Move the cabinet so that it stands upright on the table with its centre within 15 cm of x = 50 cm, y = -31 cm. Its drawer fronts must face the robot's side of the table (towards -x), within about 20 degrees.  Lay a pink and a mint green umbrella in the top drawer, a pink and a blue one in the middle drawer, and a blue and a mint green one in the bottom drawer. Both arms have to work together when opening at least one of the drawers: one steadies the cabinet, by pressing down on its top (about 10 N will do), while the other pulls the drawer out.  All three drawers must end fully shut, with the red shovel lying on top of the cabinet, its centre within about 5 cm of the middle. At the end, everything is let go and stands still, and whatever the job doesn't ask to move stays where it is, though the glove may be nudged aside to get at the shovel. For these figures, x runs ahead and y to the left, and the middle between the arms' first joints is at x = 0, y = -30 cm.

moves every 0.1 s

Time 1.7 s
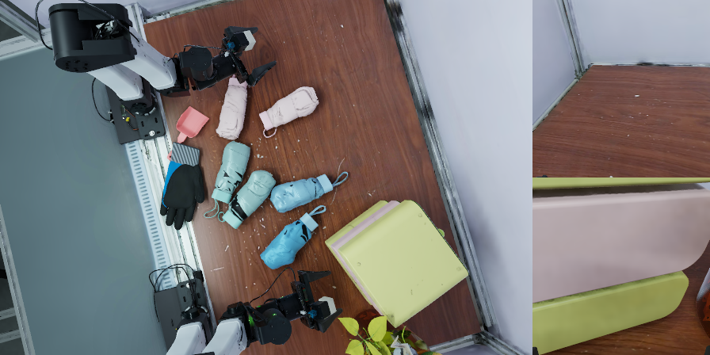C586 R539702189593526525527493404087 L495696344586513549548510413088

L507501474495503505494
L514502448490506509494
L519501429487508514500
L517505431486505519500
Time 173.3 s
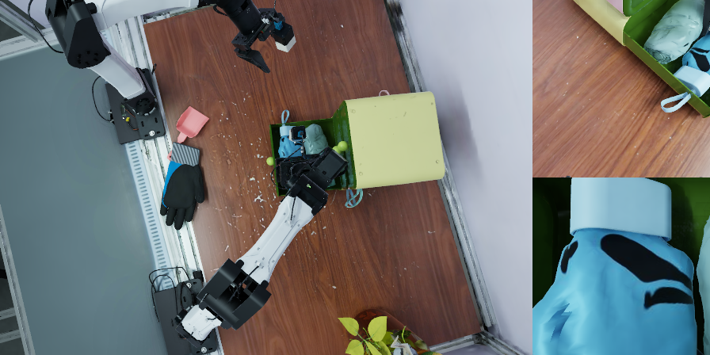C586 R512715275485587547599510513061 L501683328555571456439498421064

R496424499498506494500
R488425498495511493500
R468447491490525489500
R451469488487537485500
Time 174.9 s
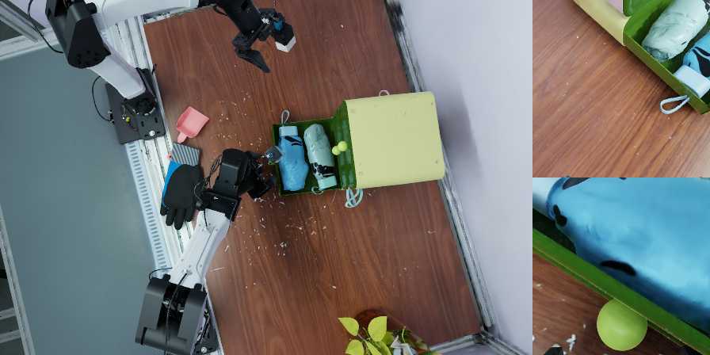C586 R496718270552576539562497422061 L501683328555571456439498421064

R531483516507502493500
R539483515508502492500
R550482517514509481500
R558481517519515472500
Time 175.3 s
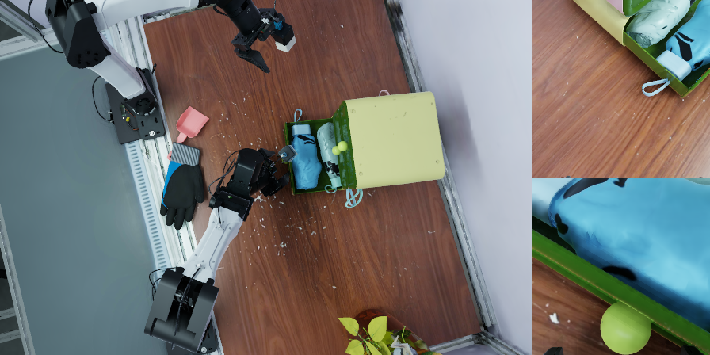C586 R505719271555573540561498420061 L501683328555571456439498421064

R563480517520522466500
R567478512520526466500
R571472509517530469500
R574464509516532472500
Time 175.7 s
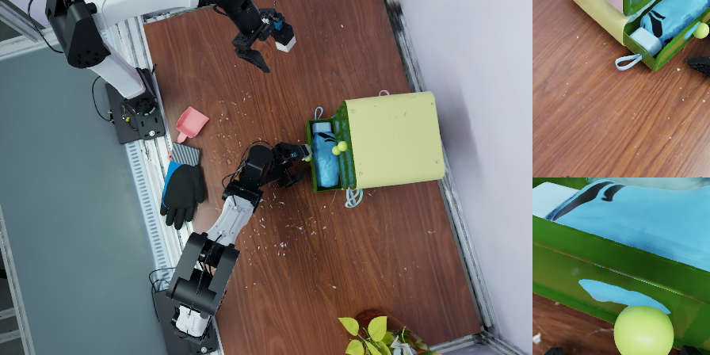C586 R524722277580548534542495409061 L501683328555571456439498421064

R562466505511529479500
R547467501509524485500
R535471498506519489500
R529479497504517493500
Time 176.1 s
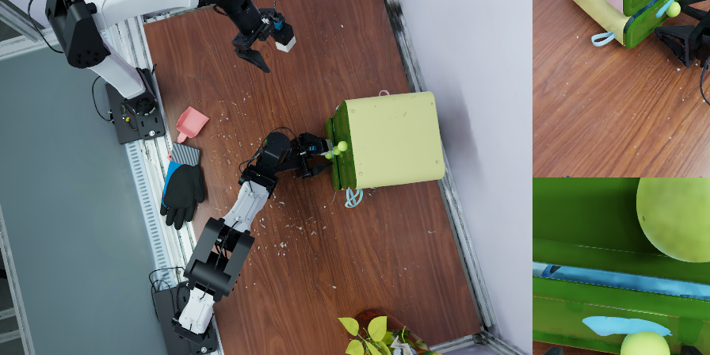C586 R538717280591536521524497403061 L501683328555571456439498421064

R521487494503513495500
R514490492502510496500
R511490492503508496500
R511490492503508496500
R511490492502508496500
R511490492502508496500
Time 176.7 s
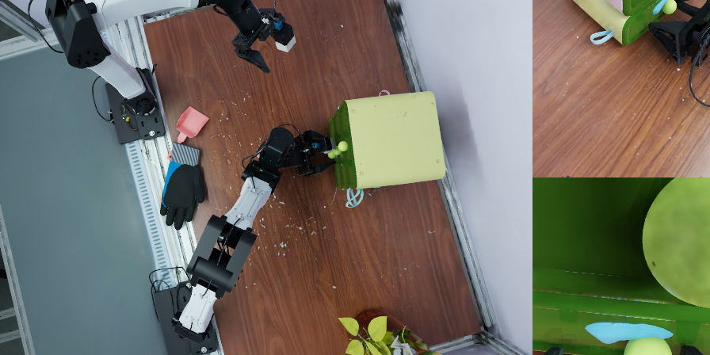C586 R540716280592535518520496402061 L501683328555571456439498421064

R511490492502508496500
R511489492503507496500
R511490492503507496500
R493483490503507496500 L485505491499488509524
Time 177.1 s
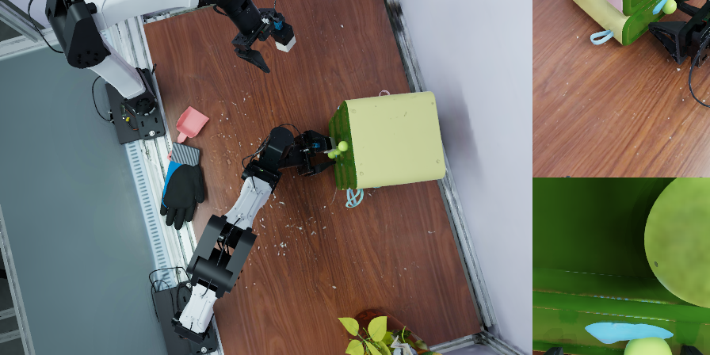C586 R540716280592535517520496402061 L501683328555571457440498420070

R476477487503507496500 L470510483498477519524
R467465466502506499500 L457513476498466526513
R464447450502504502500 L453512478500458529500
R471431439503502505500 L449517481500452530500
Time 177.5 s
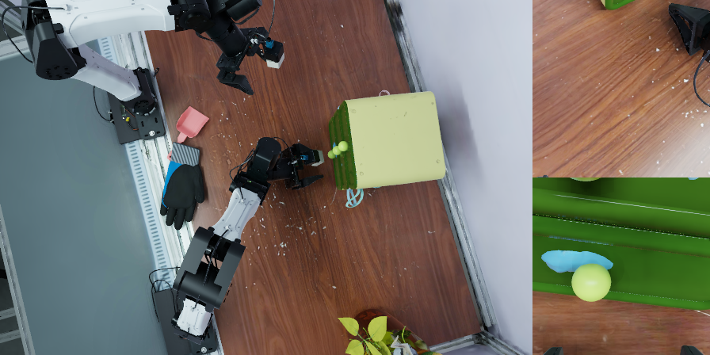C586 R530714268590541514519491402061 L489686318548581468463485408087

R480428436504500508500 L446522484500449530500
R484441432501497512500 L445524487501448528500
R486456426496495517500 L446522490502447526500
R484466425494494518500 L447521491503448523500
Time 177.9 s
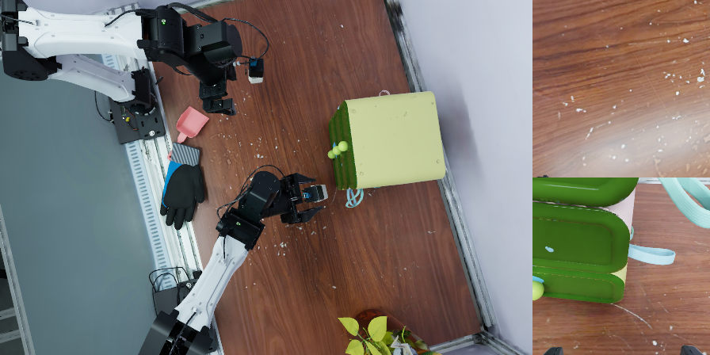C586 R527694247585550518522497403061 L473691308535592484507480402087

R481469426493493518500 L447521493504448521500
R478472425493493516500 L447520494505450518500
R476475425493493514500 L447518495506451516500
R475476424494493513500 L449517496507453514500
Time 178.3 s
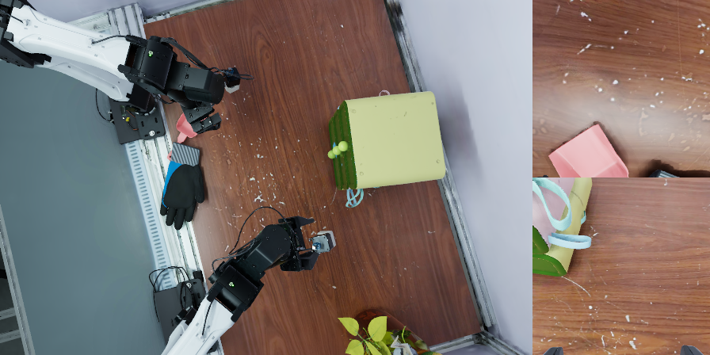C586 R523681223576562520526499403061 L457697300521598495547485413087

R473476425495493512500 L450516497508454513500
R472476426496493510500 L451516498509455511500
R471475429497494509500 L452515499509456510500
R471472432497496506500 L466510506509465506500
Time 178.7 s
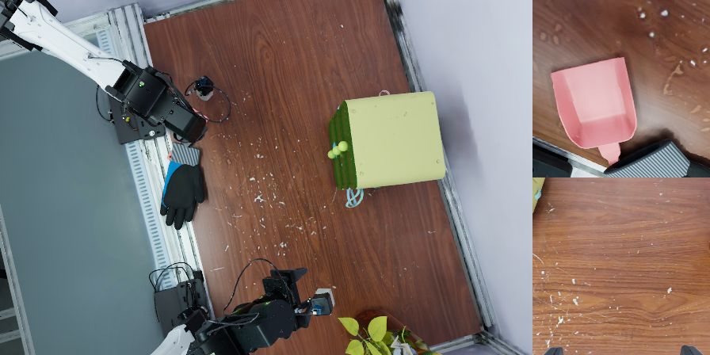C586 R518674197569570518525501403061 L443702293509600502574495433087

R471466435498498504500 L481504512508475503500
R477475460498496501500 L493500515508484500500
R482485484498494501500 L496499515508491500500
R487495504498491501500 L497499515508494500500
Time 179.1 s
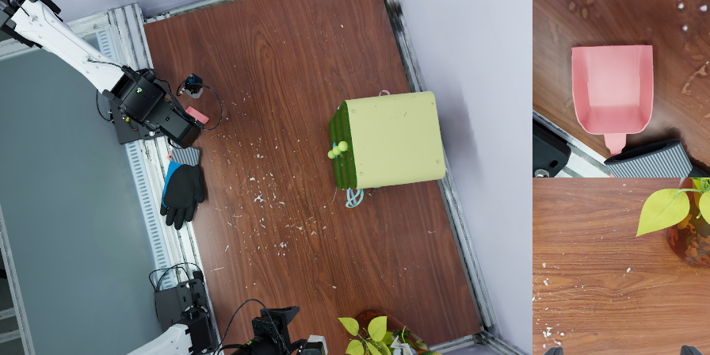C586 R513667182568572517523501403061 L441703293507600504584497445087

R493494504499494499500 L497499514507497500500
R497491502499497497500 L497499514507498500500
R499489501499499496500 L497499514507498500500
R500488500499500495500 L496500514507499500500
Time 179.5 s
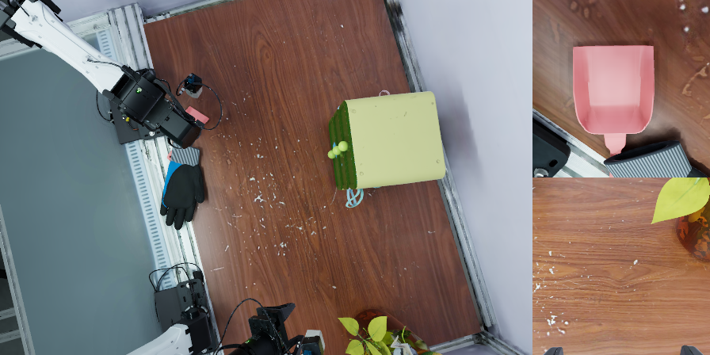C586 R512668183565573519526501404061 L441703293507600504584496446087

R501488499499500495500 L496500513507499500500
R501488499499500495500 L496500513508499501500
R501488499499500495500 L497500513508498501500
R501488499499500495500 L497500514508498501500
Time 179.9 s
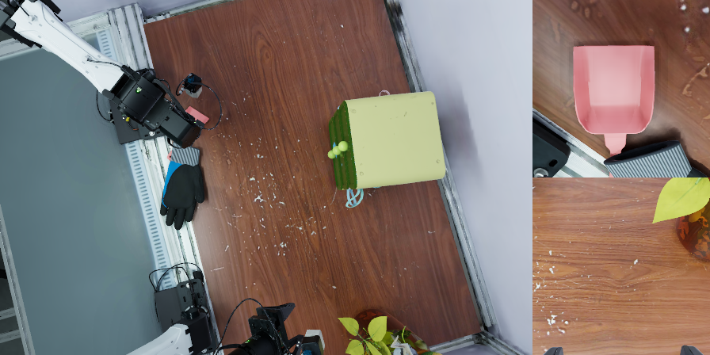C586 R512668183565573519527501404061 L441703293507600504585496447087

R501488499500500495500 L497499514508499501500
R501488499500500495500 L497499514507499500500
R501491499500501496500 L497499513507499500500
R501493499500501497500 L497499513507499500500
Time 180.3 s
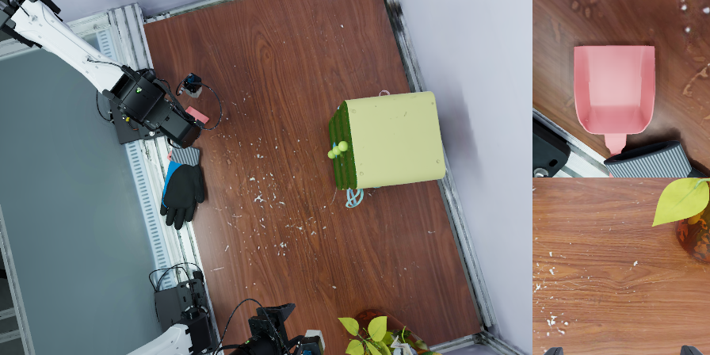C586 R512668183566573519527501404061 L441703293507600504585496447087

R501493499500501497500 L497499513507499500500
R501493500 L497499514508499500500
R501493500 L497499513508499500500
R501493500 L497499512507499501500
R501493500 L498499510505499501500
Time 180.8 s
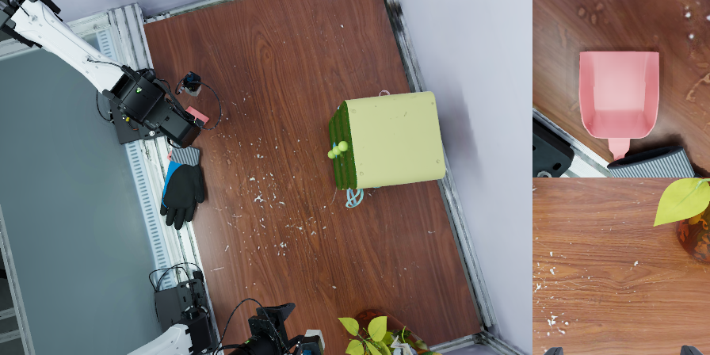C586 R512668183566573519527501404061 L440703294507600506585498447087

R501492500 L498500509505500501500
R501494499 L498500509505500500500
R501495498 L498499508505500500500
R501496498 L498500508505500500500
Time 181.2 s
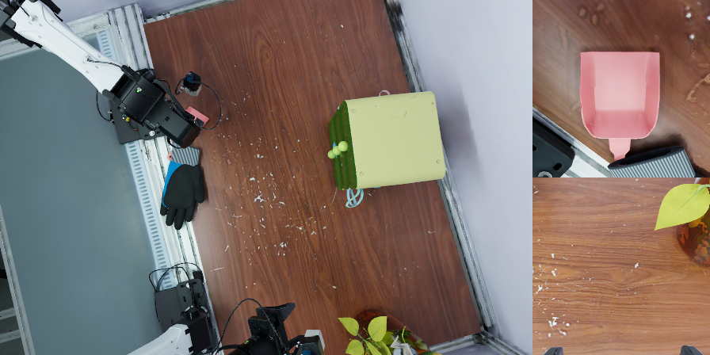C586 R512667184566572519528500404061 L440703294507600506585498447087

R501497498 L498500509505500500500
R501497498 L498500509505500500500
R501497498 L498515508502500502500
R501497498 L499531507498500504500
R501497498 L499542504495500506500
R501497498 L503543498492502505500
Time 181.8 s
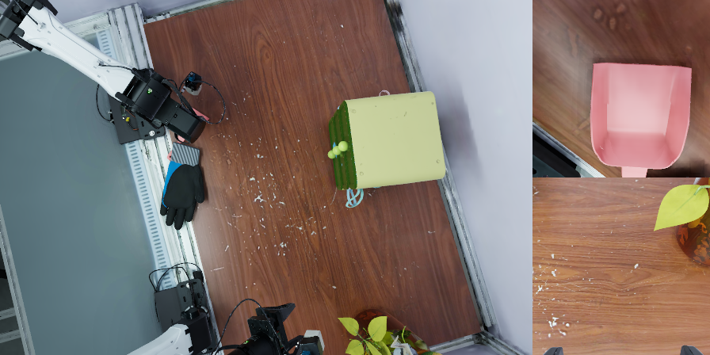C586 R512667183567572519528500404061 L438713297501600505587502450087

R501498499 L506533494493503502500
R502498499 L507525494495504499500
R502498499 L507516495497504497500
R502498500 L506513497499503498500
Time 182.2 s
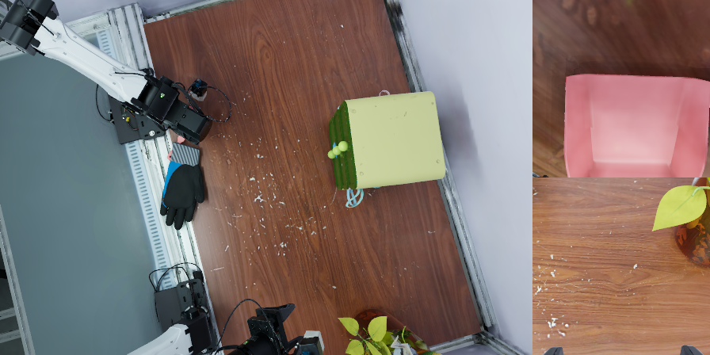C586 R512666183567572519527500404061 L439721295499600500586501449087

L504512499
L502512500
L501512501
L500512502
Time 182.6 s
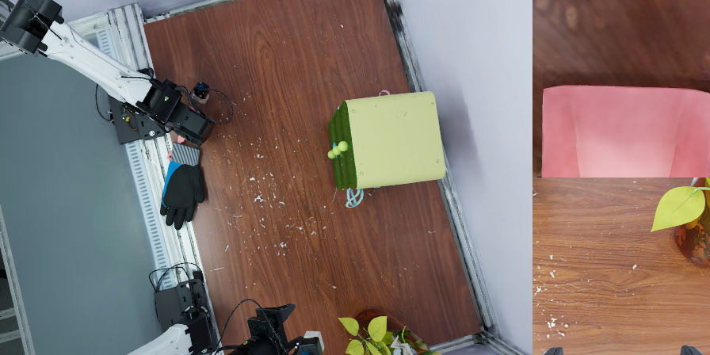C586 R512666183567572519527500404061 L440724295500600499586500449087

L500508502
L500505502
L500502502
L499502502
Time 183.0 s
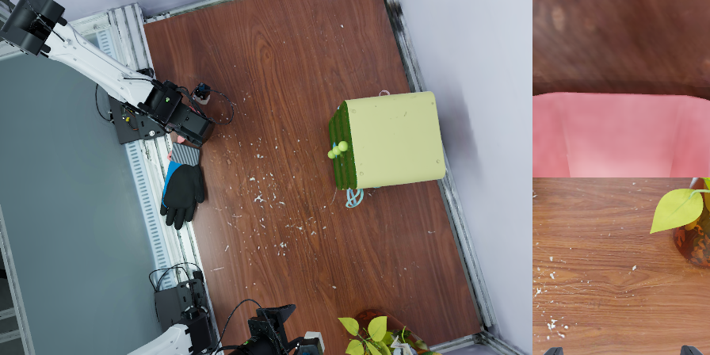C586 R512666183568571519527500404061 L440725294501600499586499449087

L498502503
L497502503
L497502503
L497502503
L497502504
L497502504
L497502503
L498501503
L498501503
L498501503
L498501503
L498501503
L498501503501501501495
L498501503501501501495
L498501503501501501494
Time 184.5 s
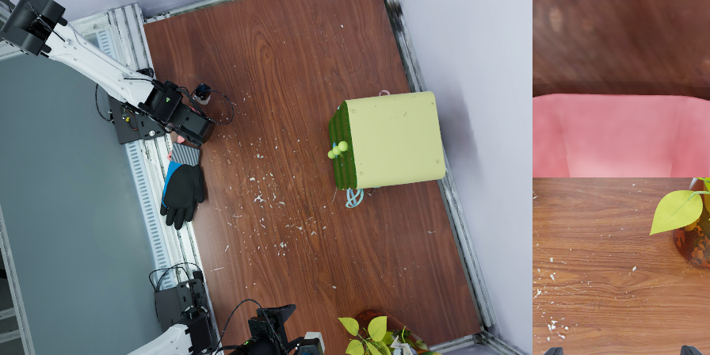C586 R512666183568571519527500404061 L440725295501600499585499448082

L498501503501501501494
L498501503501500501494
L498501503501500501494
L498501502501500501494
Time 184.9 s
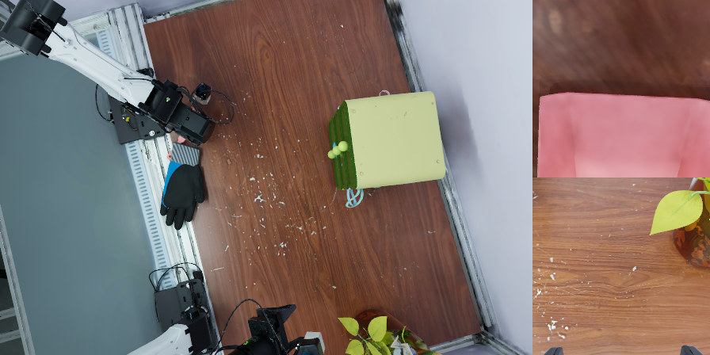C586 R512666183568571519527500404061 L440725295501600499585499448074

L498501502501500501494
L498501502501500501494
L498501502501500501494
L498501502501500501494
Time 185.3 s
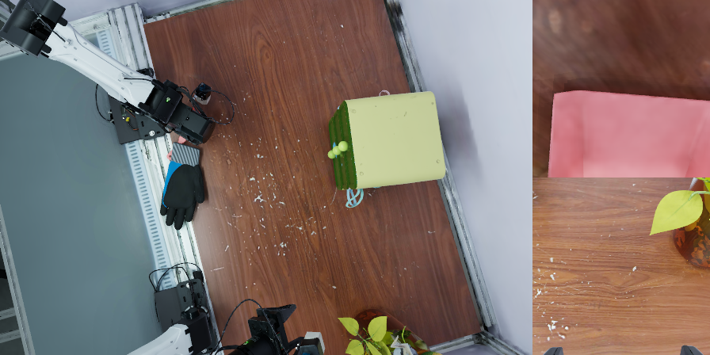C586 R512666183568571519527500404061 L440725295501600499585499448068

L498501502501500501495
L498501502501500501495
L498501502501500501507
L498501502
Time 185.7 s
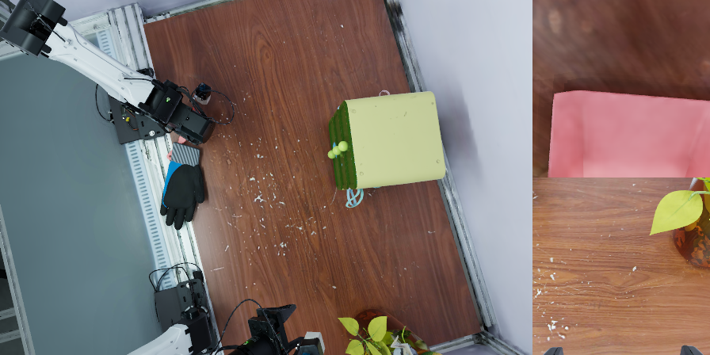C586 R512666183568571519527500404061 L440725295501600499585499448068

L498501502
L498501502
L502500509
L506499516
L515497530
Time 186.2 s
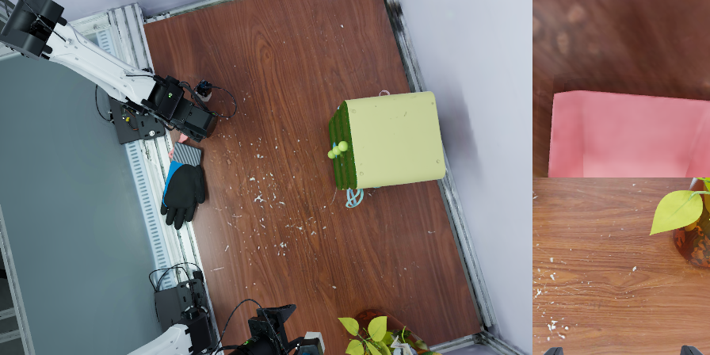C586 R512666183568571519527500404061 L442725297500600498587499450068

L521495539502503500500
L526488544503505500500
L528480544503508499500
L528467540502509498500
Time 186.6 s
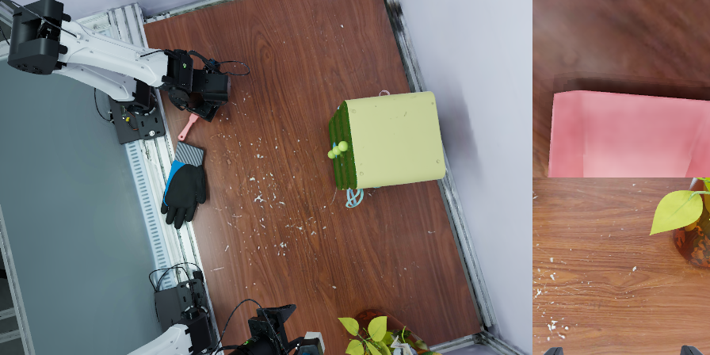C586 R512666183568571519527500404061 L449723311498600498589501454068

L527457536502509497500
L517466523502509498500
L506481511502508500500
L497493503501506502500
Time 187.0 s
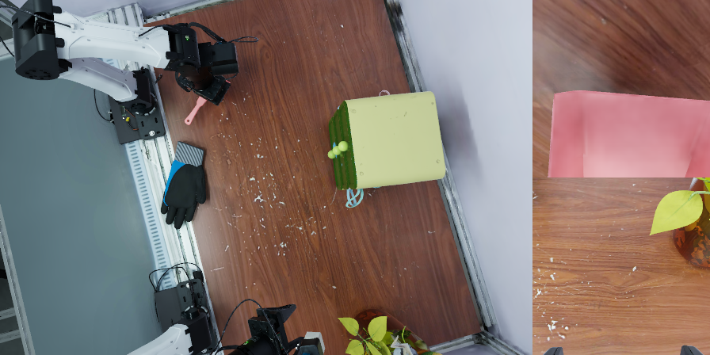C586 R512666183568571519527500404061 L455714318500600499587499450068

L498496502501503501500
L501495502
L503495502
L504495502
